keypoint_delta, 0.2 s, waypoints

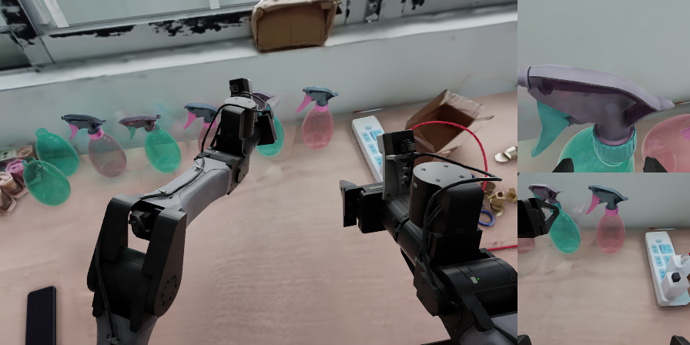R 166 470 337, -14 44 89, 99 1 16, 91. L -17 575 604, 26 35 90, 94 -31 -16, 49. Camera 713, -3 79 61, 100 4 0

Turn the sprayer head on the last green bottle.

R500500500496500499504500501 L504501505500494501501494502
